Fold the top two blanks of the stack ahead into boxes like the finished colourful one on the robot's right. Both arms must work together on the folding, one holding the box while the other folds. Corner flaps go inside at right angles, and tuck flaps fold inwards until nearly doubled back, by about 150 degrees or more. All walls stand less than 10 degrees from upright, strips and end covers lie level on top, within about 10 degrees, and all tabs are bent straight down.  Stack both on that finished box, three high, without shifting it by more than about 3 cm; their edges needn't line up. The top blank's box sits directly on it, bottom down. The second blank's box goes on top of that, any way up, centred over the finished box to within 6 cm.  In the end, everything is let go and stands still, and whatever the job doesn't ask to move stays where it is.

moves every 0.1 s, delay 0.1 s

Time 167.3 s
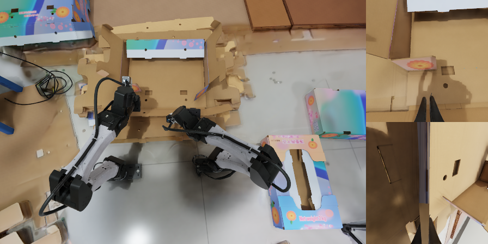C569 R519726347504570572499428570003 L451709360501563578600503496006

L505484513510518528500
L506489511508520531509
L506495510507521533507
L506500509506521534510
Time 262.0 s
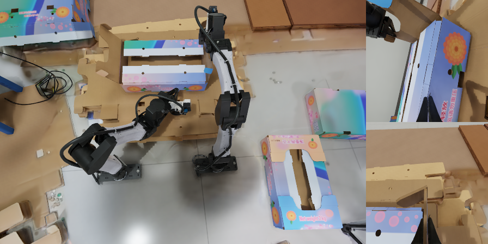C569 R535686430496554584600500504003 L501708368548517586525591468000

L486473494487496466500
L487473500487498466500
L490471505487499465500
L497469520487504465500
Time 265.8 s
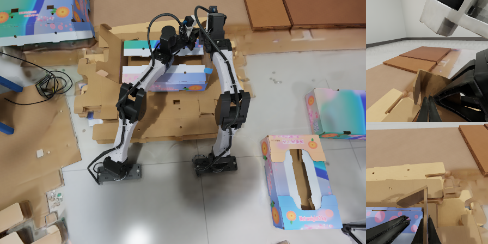C569 R535686430496554584600500504003 L530681431583495556556506418000

L497502509499497501500
L495502510
L494501511
L494502509
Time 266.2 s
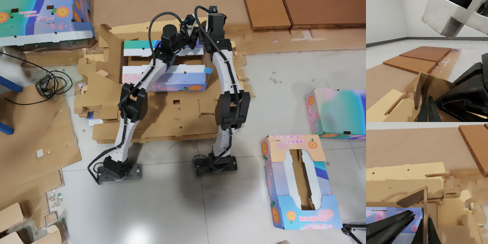C569 R535686430496554584600500504003 L531681432582496556557506418000

L495503506
L495503505
L495503504
L495503504
L495503504
L495503504
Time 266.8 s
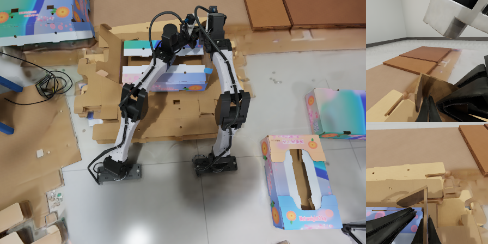C569 R535686430496554584600500504003 L531681433582496556557506418000

L496502504
L496502504
L496501503
L497501503
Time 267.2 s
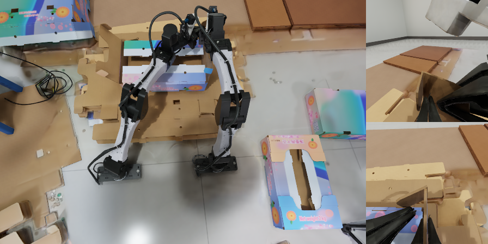C569 R535686430496554584600500504003 L531682433582496557557505418000

L498501502
hold
hold
hold
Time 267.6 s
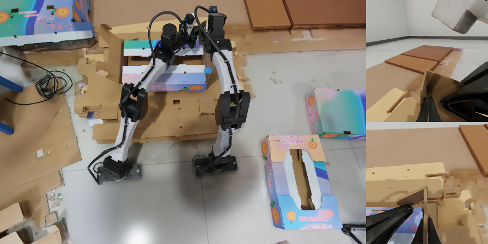C569 R535686430496554584600500504003 L530682434581497558558505419000

hold
L500499502
L500499504
L499499506
L498499507
L498499504
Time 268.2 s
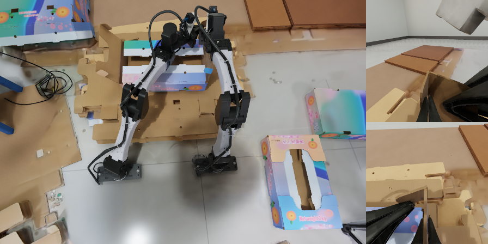C569 R535686430496554584600500504003 L530682435581497558558505419000

L498499501
L500499499
L500498499
hold
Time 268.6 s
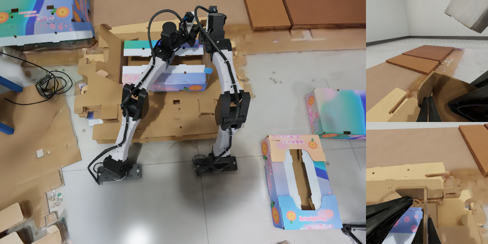C569 R535686430496554584600500504003 L530682436581497559559505419000

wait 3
L495500492
L491501485
L474502468
L458485452
L448468440503496498514
